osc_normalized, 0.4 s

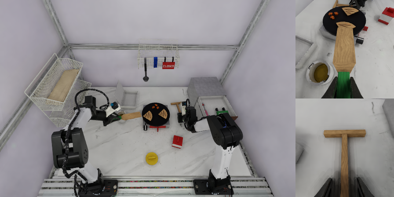R 471 -206 13, 79 13 -60, 15 -99 -1, 40. L 348 228 149, 27 -75 -61, -94 -34 0, 18. Camera -126 54 890, 65 -1 -76, 0 -100 1

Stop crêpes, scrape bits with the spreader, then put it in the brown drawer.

[0.014, 0.000, -0.018, 0.002, -0.004, 0.000, 0.15, 0.000, 0.000, 0.000, 0.000, 0.000, 0.000, 1.00]
